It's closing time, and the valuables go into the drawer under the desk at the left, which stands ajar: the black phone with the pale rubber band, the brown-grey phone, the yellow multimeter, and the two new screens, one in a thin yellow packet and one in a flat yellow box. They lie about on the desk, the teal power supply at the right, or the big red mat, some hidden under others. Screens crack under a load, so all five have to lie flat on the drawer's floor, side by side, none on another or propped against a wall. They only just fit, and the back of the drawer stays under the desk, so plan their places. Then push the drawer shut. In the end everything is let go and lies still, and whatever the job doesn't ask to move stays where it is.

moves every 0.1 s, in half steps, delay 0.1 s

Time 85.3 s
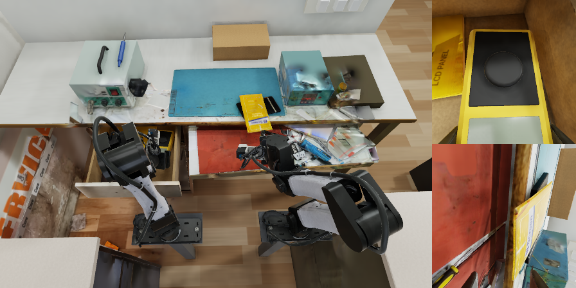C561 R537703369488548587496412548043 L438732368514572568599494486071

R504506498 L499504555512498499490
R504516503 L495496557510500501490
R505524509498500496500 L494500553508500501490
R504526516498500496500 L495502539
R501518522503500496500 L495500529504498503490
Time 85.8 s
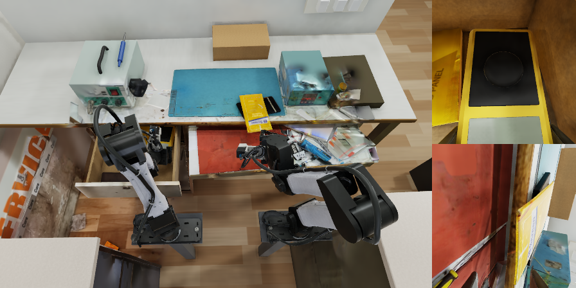C561 R537706371488548587495412548043 L438734375514568572599493487071

R499508528508500499500 L495498523
R499506528508500499500 L496498521
R498498532508500499500 L496500517
R494490537510498499500 L498500516
R493482541510498501500 L498500518502500502514
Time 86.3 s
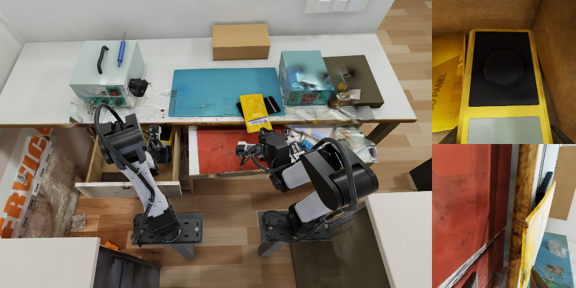C561 R536707375488543590496410543043 L437734376513568572599494488071

R493480543510498501500 L496500517502500502512
R494480533510498501500 L495500511500500500508
R495480525508498501500 L500508498
R496486517 L499510494
R496486515 L497510492
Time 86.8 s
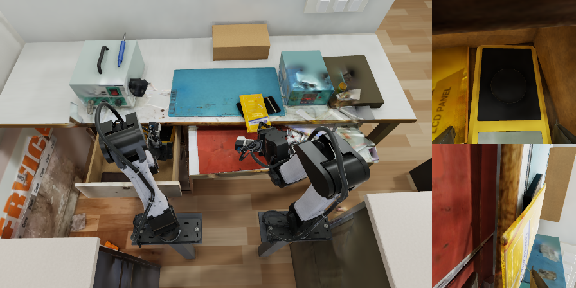C561 R536705379487539591496408539043 L437732379512566574599496487082

R498488514 L495498476
R498488514 L493482463
R496464521508500503500 L490462453498496498500
R495440525513500505500 L491446447500494498500
R495430523512500503500 L493438442493486495500
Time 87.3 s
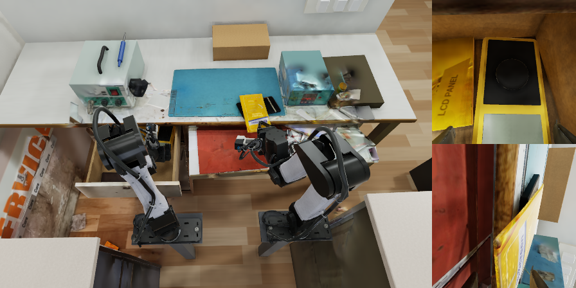C561 R535704381487539591496408539043 L435728374511568572599493491082

R496426519510500503500 L493434440489478491500
R498432516508500501500 L487426445491470491500
R498432516508500503500 L477430444489462491500
R499452512506500501500 L467438446485458490500
R501474508502500500500 L456440455485456490500
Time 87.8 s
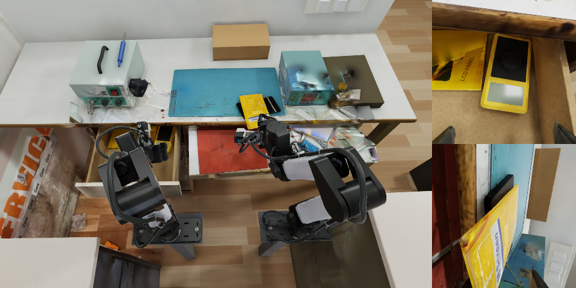C561 R535694383487537592496407537043 L435715361506576565599485508082

R500486504500500500484 L449438476489452491494
R499482506502500500484 L446442488489450493494
R499474508506500501466 L446452488487448490492
R499472510506500503473 L444458487485446490494
R499472508506500501493 L440458487485444490492
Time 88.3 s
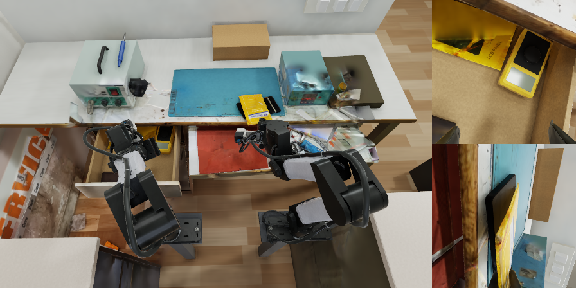C561 R535692383487536592496407536004 L428706357496584555590479537072

L440460487483444490495
L440466485482444488493
L440470483480446488494
R500474500502502502497 L439470481480446488492
R500444500506500503497 L442468483480446488494
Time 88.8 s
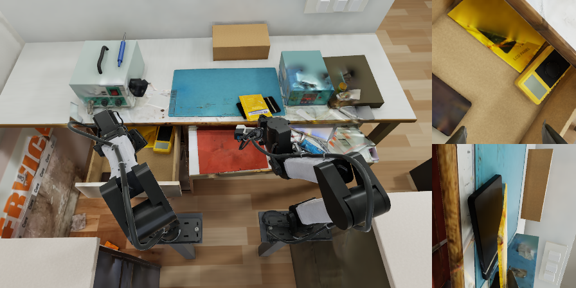C561 R535692383487537592496407537004 L420699354490591541572478566060

R500430500509502505497 L442468483480446488492
R498416502513502505497 L443470483480446488495
R495426509515502506497 L443470481481446490493
R495442511515502506497 L443470481481446490494
R495464511511500505497 L443470481479446491492
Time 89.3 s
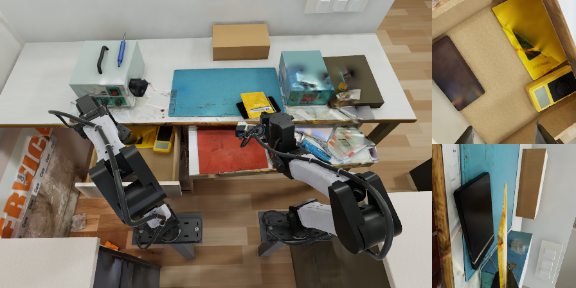C561 R535684382487537592496407537004 L411692352490597524545483588048

R495470509509500505497 L443470481479446491494
R495470509509500505497 L458480483485462496500
R497470508509502505497 L462482483487464495495
R497472506506502503497 L467484480485466494495
R497480504506500503497 L464484482485466494500
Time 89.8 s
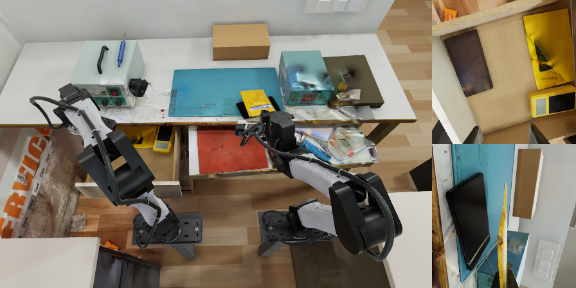C561 R535682383487536592497407535004 L405687351494599511521490597038

R496488502 L472490483490476497500
L476490485490480499494
L480490482488480497494
L476490483488480497500
L476492483488480497500
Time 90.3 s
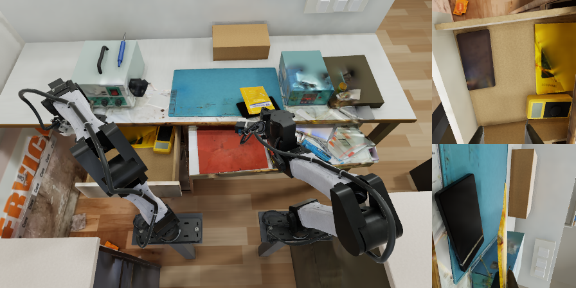C561 R535680383486534593498406534004 L402684350497600505508495600033

L476492481488480497500
L478492483490482497500
L482496484492486499500
L488498485492490501500
L492500485492494501500
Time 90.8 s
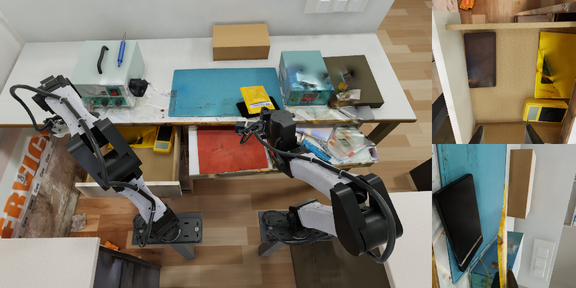C561 R535680383486533593498406533004 L399683350498600503500497600033

L492500485492496503500
L492502485494496503500
L494502485494496501500
L496502484494498501500
L497502490
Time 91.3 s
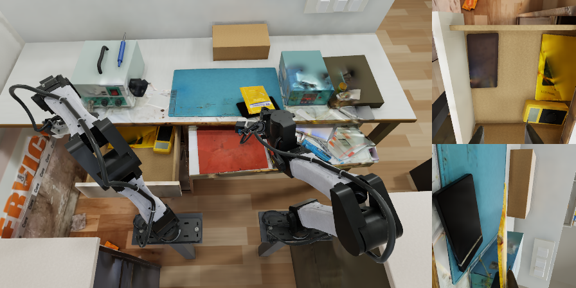C561 R535680383486533593498406533004 L398683349498600501498499600033

L497502494
hold
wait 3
R471502493498488498497
R442498487498476498497
R417496482498464498497
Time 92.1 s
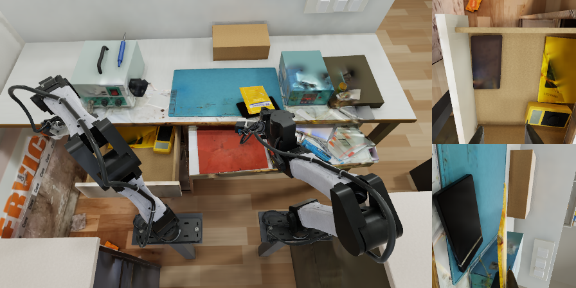C561 R532680383484534593497406533004 L398683348497600500498500600033

R405492479498458498497
R401488480500456496497
R397484482500454496497
R397488482500454496497
R397490480500454496497
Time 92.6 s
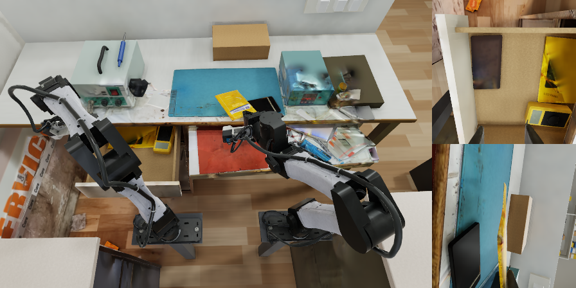C561 R514680378460535585488406533004 L398683348497600500498500600033

R397492478500452496497
R396492476500452498497
R396494476500454498497
R396496474500454498497
R398496474502456498497
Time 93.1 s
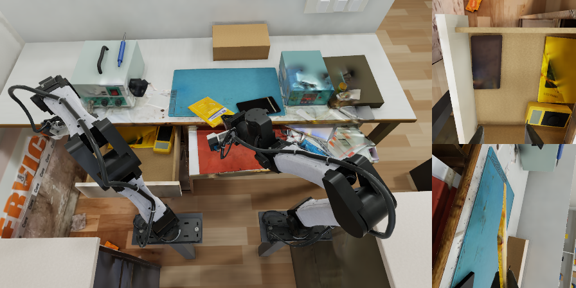C561 R496681373439538570478407531004 L398683348497600500498500600033

R398494474504456498497
R398496472504456500497
R398498472504456500497
R400502472502458498497
R400504470502458498497
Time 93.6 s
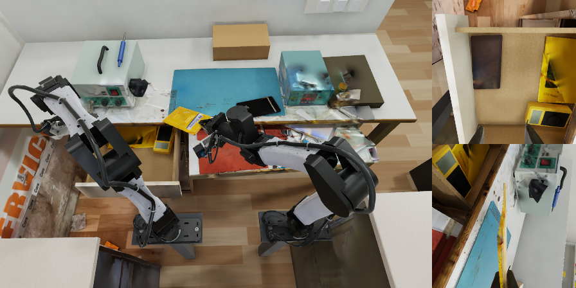C561 R477682369424539552470408525004 L398683348497600500498500600033

R400504472502456500497
R402510472502456498497
R402514474502456498497
R402516474502456498497
R405522477500462498497
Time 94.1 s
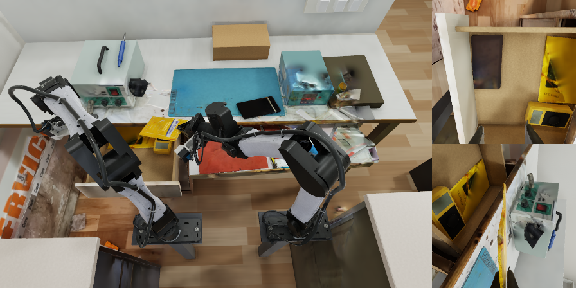C561 R459685365414539533465408517004 L398683348497600500498500600033

R405524479500468496497
R407528481498472496497
R408528487500474496497
R410532491498476496497
R411536495498476496497
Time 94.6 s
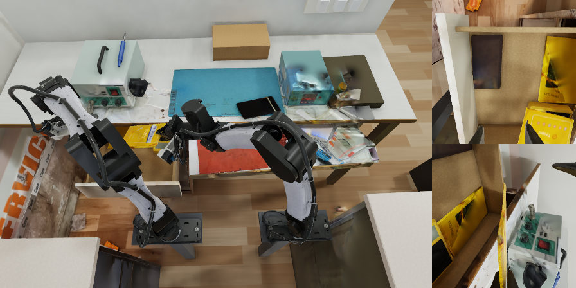C561 R441690364411541518461409513004 L398683348497600500498500600033

R417536494498478496497
R429532493500480496497
R440526489500482498497
R458516489500486498497
R465516490500488498497
